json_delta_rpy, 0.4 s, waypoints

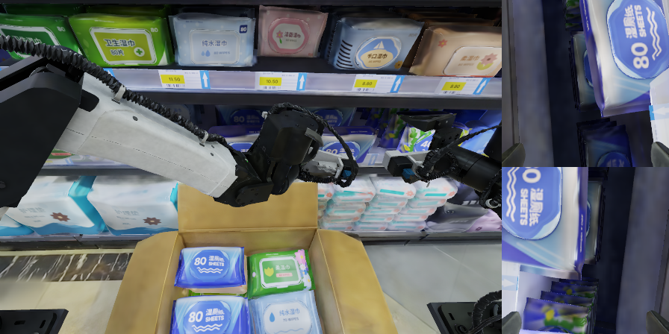R 336 -341 117, 90 39 -20, 19 8 98, 93. L 335 -134 124, 84 -51 -20, -17 12 -98, 93. Camera -73 2 431, 72 -2 -70, -2 -100 1

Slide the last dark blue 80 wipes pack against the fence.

{"right": {"position": {"x": 1.2, "y": 0.9, "z": 3.1}, "rotation": {"roll": 0.4, "pitch": -0.6, "yaw": 0.3}, "grip": 1.00}, "left": {"position": {"x": -0.2, "y": -1.7, "z": -2.0}, "rotation": {"roll": -0.1, "pitch": 0.1, "yaw": -0.5}, "grip": 1.00}}
